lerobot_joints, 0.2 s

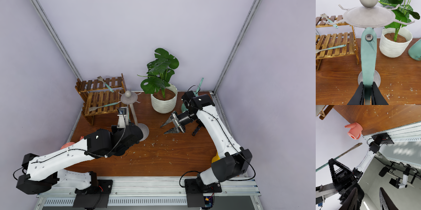R joints 17 87 93 -92 -61 57, 198 -88 318, -23 84 -48, -70 -49 -52, 34. L joints -69 76 83 -62 -58 -50, 234 88 333, 90 0 -44, 0 -100 -1, 11. Camera -108 -62 892, 62 0 -78, -1 -100 -1
{"right_j1.pos": 16.6, "right_j2.pos": 86.8, "right_j3.pos": 93.3, "right_j4.pos": -92.4, "right_j5.pos": -61.3, "right_j6.pos": 57.5, "right_grip.pos": 37, "left_j1.pos": -69.2, "left_j2.pos": 75.7, "left_j3.pos": 83.4, "left_j4.pos": -62.4, "left_j5.pos": -57.8, "left_j6.pos": -49.5, "left_grip.pos": 13}

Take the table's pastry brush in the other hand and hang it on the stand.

{"right_j1.pos": 16.6, "right_j2.pos": 86.8, "right_j3.pos": 93.3, "right_j4.pos": -92.4, "right_j5.pos": -61.3, "right_j6.pos": 57.5, "right_grip.pos": 37, "left_j1.pos": -68.6, "left_j2.pos": 75.5, "left_j3.pos": 82.5, "left_j4.pos": -60.7, "left_j5.pos": -57.4, "left_j6.pos": -48.4, "left_grip.pos": 0}
